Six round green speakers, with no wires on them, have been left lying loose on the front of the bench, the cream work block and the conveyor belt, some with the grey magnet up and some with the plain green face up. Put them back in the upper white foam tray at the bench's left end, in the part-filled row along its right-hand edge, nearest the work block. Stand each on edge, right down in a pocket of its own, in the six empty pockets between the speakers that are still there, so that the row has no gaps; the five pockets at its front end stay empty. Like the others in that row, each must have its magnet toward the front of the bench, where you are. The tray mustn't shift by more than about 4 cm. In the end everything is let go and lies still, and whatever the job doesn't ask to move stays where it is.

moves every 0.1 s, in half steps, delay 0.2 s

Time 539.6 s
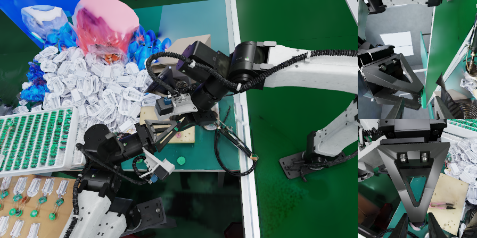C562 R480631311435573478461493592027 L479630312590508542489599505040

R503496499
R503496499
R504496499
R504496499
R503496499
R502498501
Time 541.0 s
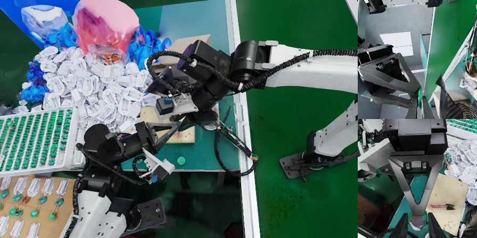C562 R480630311434572477460493592027 L479630312590508542489599505006

L500500500500500500506
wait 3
R502502501500500500515
R502502501500500500515
R502502501500500500510
L499494502
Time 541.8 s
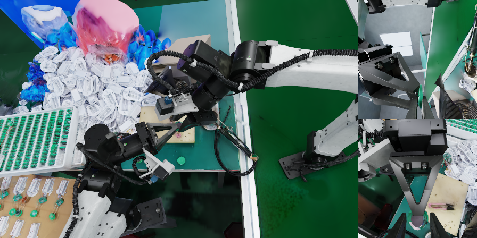C562 R480630311435572477460493592036 L479630312590509542489599504006

L499494502
L499494502
L485492499492494497500
L472492495480486495500
R512512502501502498500 L442492495455472489500
R524522504499504497500 L420492500432460481500
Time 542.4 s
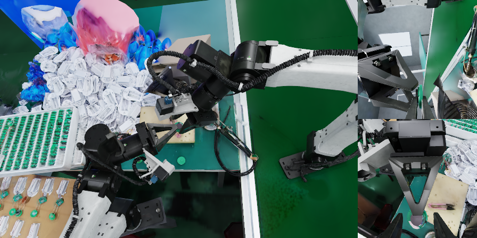C562 R480630310434572477460493592041 L479631312590509542489599503006

R510558489498518493500 L399502506407446470500
R490586473497530490500 L393516504387438460500
R464618469497552490500 L394530502378432448500
R448634467496566492500 L401538500376428441500
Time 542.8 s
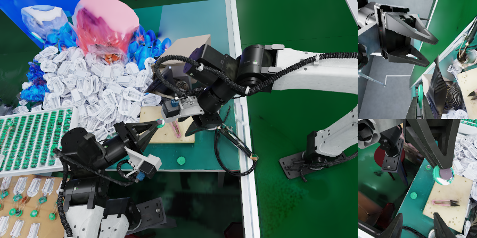C562 R484632309435573477461494592041 L466626313580513558496599484006

R440638490496580501500 L406548502378422431500
R434640514497586508500 L406550504382414430500
R438636534499580510500 L401550505390406431500
R445624545499570515500 L397546505396398433500
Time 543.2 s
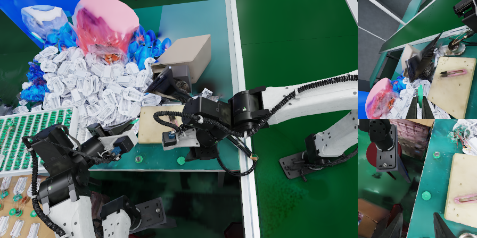C562 R482652298438578486479500598041 L448627316559531574532576443006

R450594547501554517500 L394548506402390433500
R459578541503540516500 L392546508407384432500
R469556530506526515500 L389546509414376435500
R479548525507518511500 L385544508419372441500
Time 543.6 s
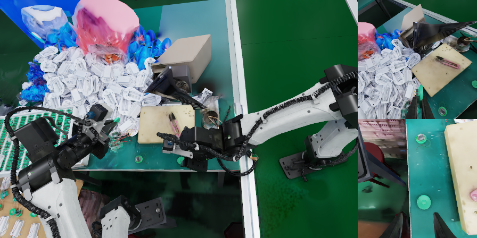C562 R476676301437578505512503599041 L431632318534556575581523446007

R487534519506512506500 L382544506426366445500
R492526516508510503500 L380542504431362449500
R497524516506510500500 L379544503435358455500
R501526517507510498500 L377542501438356460500
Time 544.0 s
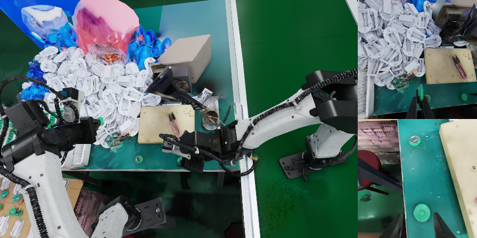C562 R473680302433574508516505599041 L416638321513577562599484499007

R502528518508510496500 L371544501439354467500
R503530516508510496500 L366548497442352472500
R504528514506508496500 L358554494444350479500
R504518508503504497500 L355558491442348485500
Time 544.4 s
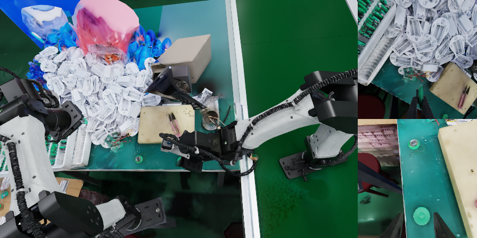C562 R472680303432573509518504598041 L399643326497592539573475564007

R501504504 L360564489450374492500
L369572483457400496500
L405570470469434498500
L434566469477460501500
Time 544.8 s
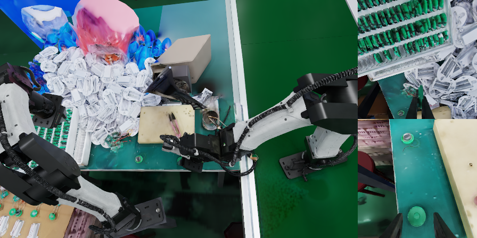C562 R473683305434574513521502598041 L377651333490599513517488598006

L465554471483478501500
L477546480489488502500
L484548480489490502500
L484550478487492502500
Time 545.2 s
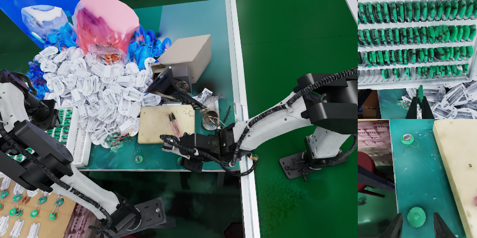C562 R473683305434574513521502598042 L369658332490599504498495600006

L484542480489492502500
L483538482490492503500
L484536480489492502500
L486532480489492502500
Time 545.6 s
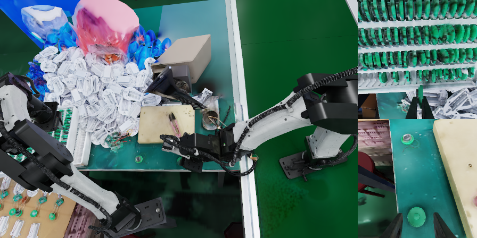C562 R473683305434574513521502598041 L369661332490599504497496600006

L484528480489492502500
L486528478489492502500
L486528478489492502500
L487528477487492502500
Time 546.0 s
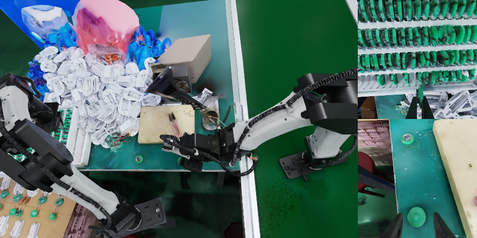C562 R473683305434574513521502598042 L368662332490599504497495600006

L487524481489494501500
L492518487494496500500
L496510492
hold
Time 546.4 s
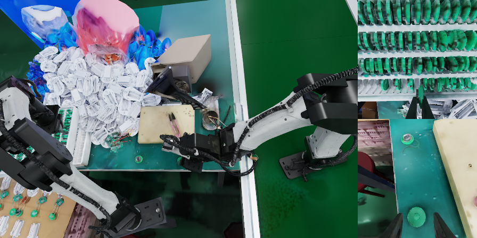C562 R473683305434574513521502598042 L367665330489599500495499600007

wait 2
L502504501498500499500
L502510501497500497500
L502512501
L501510503
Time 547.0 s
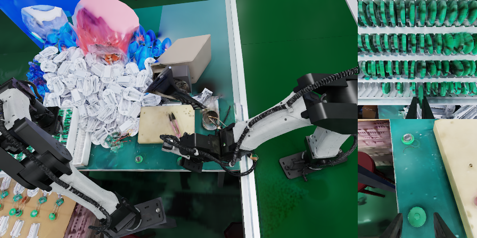C562 R473683304434574512520502598042 L366666329489599499494500600007

hold
hold
hold
hold
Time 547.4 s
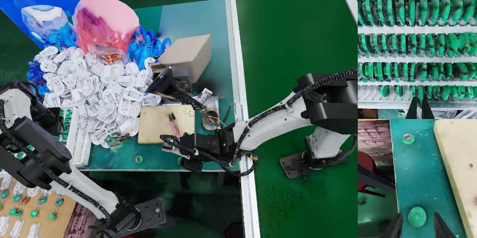C562 R473683304434574512520502598042 L366668329489599498494502600007

R498500499 L503500510505500497500
R495500496 L505500516510500497500
R495504496501500498500 L506500521510502495500
R493508496501502496500 L508500520511502493500
R493516496502500494500 L509500518508502494500
R493522496503500492500 L509500516509502492500
R492522497502502494500 L509504516507502492500
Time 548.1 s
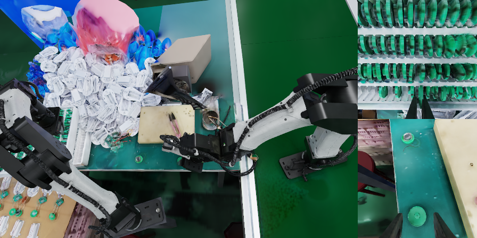C562 R473683304434575512520502598042 L366668330489599498493501600007

R491516497502502494500 L509506516507502492500
R488510498 L509508516507502492500
R488506498 L509506516506502494500
R486502497 L509504516506502494500
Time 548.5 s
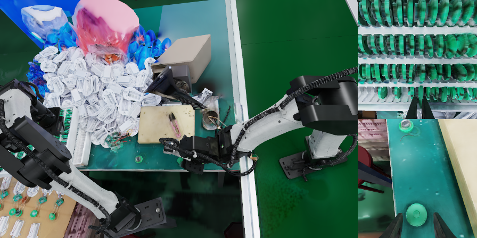C562 R474687304438577512520501598042 L366669330490599498493501600007

R485498499 L509504516506502494500
R485498499 L509504511504502495500
R485498499 L508502509
R485496499 L505500504501502498500
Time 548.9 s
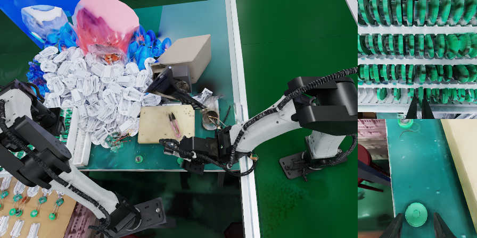C562 R475688304439578512520501598042 L366669330490600498493501600007

R485496499 L503500499498500499500
R485494499
R489494501
R493496502
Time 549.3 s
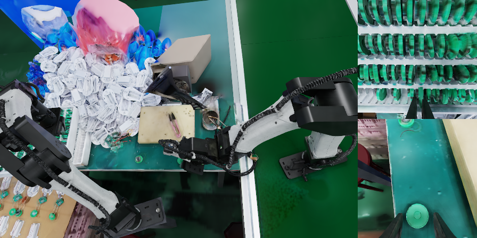C562 R474689304439578512520501598042 L366669330491600498493502600007

R497496503
R497498503
R497496501
hold
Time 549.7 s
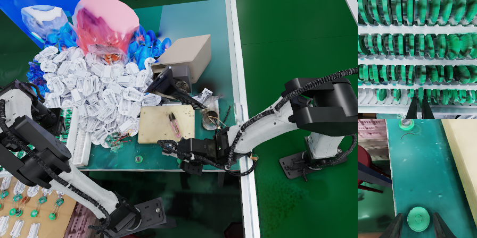C562 R473688304438578513521500598042 L366670330491600498493502600007

hold
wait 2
R498502499500498500500 L500498500500502500514
R500504500 L500498500500502500505
R500504500499498497495 L500490500502502501500
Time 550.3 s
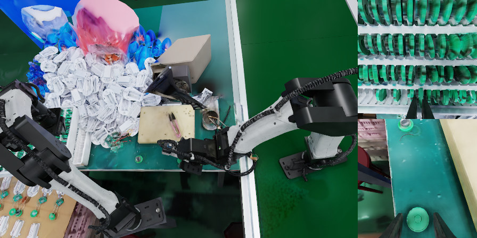C562 R473688304438578513521500598042 L366670330491600497493502600007

R500504500499498497495 L501484498501502503500
R500504500501498498493 L500474500505502504500
R503504499 L502464501506502506500
R504506499499498497487 L511450498506500506500
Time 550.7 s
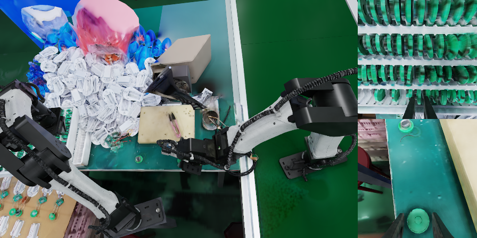C562 R473688304438577513521500598037 L366670330491600498493501600012

R504506499499498497489 L521432494506502506500
R503492499499498497494 L556414483512506502500
R503478499499498497495 L591400476520512498500
R494452498499498497495 L636400466532526488505
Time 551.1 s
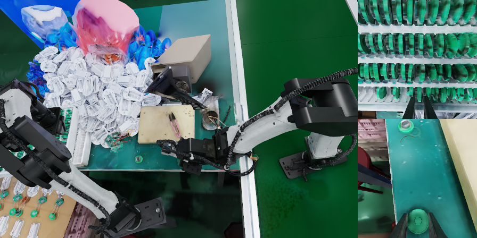C562 R473688304438578513521500598028 L367668330490600499493501600012

R491428497498496499500 L666414459540536476505
R482398496495490503506 L679428457548550465510
R482378496494484506500 L683434465555560462508
R480362495489474509500 L687436471563570458513
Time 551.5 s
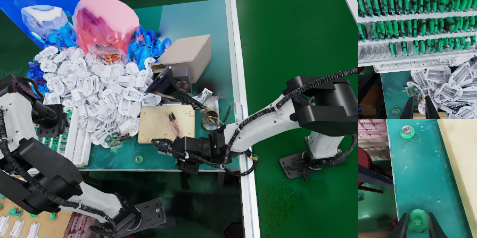C562 R471686304440579513521500598027 L381655326491599511501489599016

R483358501487466508500 L691434472568578455509
R490358509485450514500 L696430471570584454511
R499360510482436521500 L696428469573586453507
R514364515485426533500 L699424466571586452505
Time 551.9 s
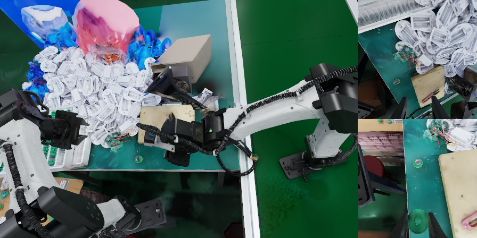C562 R463664305434575503511505599027 L408644319517590539526457587034

R518364515487418544500 L700422464571584452500
R524372510492416554500 L689426467565574457500
R525374506494416561500 L672434467558564459500
R525396496497426558500 L627450482544542469500
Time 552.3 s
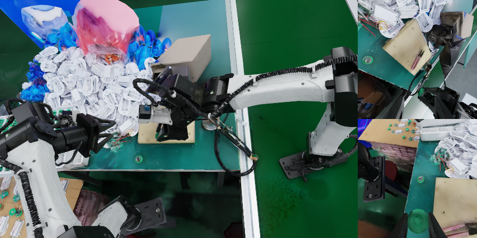C562 R462648314427565480483512598027 L435636314551570550543429556040

R518412491500436557500 L587462500534524476500
R503432473499452542500 L547472512523510482500
R488444466499466529500 L526476511519504487500
R478452465500478519500 L514478509517504489500
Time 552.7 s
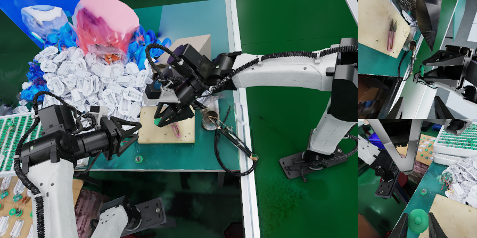C562 R464637318423547457454507589027 L454632310570556545544417535040

R477458469499486515500 L514480503516506491500
R480466466499488510500 L515480499515506492500
R481472468497490508500 L513482498515506492500
R482476477496492505500 L511484498513506494500
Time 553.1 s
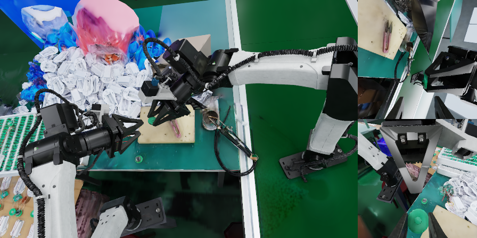C562 R461632316423542452448502585027 L455631311570554547542416534040

R485478482496494505500 L510488497510506495500
R489482483497496503500 L506494500505504497500
R492486485
R496488488
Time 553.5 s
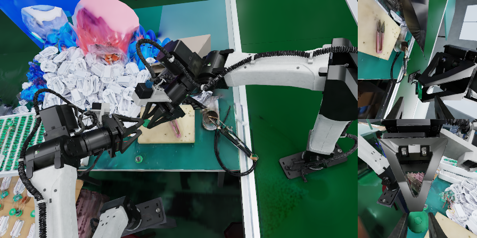C562 R458630313424541450445500584027 L456629311573549548540413529040

R497490490
R498492493
R498492493
R498492493
